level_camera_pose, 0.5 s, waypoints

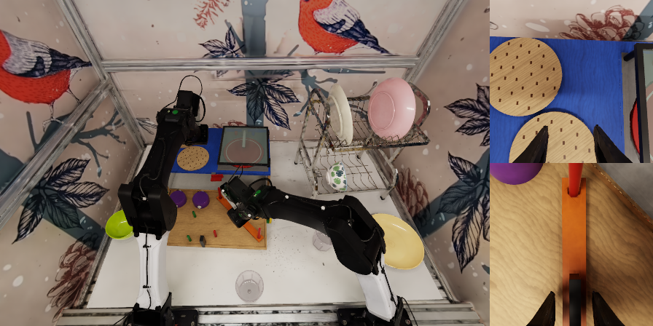R -31 743 372, -27 91 31, 74 0 67, 33. L -182 575 599, 0 83 55, 100 1 -1, 44. Camera 797, -1 77 64, 100 1 0
R492686343473591531574500567033 L454644400500583555600501499044

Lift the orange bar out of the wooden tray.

R492686343473591530574499568003 L455644400500583555600501499044
